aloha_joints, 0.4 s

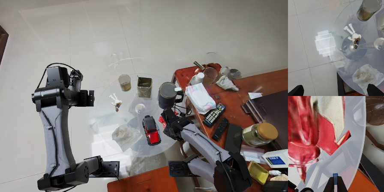R joints 29 70 40 -54 9 59, 181 -166 51, 15 -9 -98, -51 -86 0, 6. L joints 12 78 99 -85 7 11, 276 283 299, 44 -1 -90, 0 -100 1, 92. Camera -41 16 898, 48 -2 -87, -1 -100 2
[0.216, 1.353, 1.730, -1.485, 0.119, 0.185, 1.00, 0.498, 1.226, 0.701, -0.943, 0.166, 1.022, 0.07]

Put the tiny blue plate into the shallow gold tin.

[0.216, 1.353, 1.730, -1.485, 0.119, 0.185, 1.00, 0.499, 1.214, 0.705, -0.966, 0.165, 1.024, 0.04]
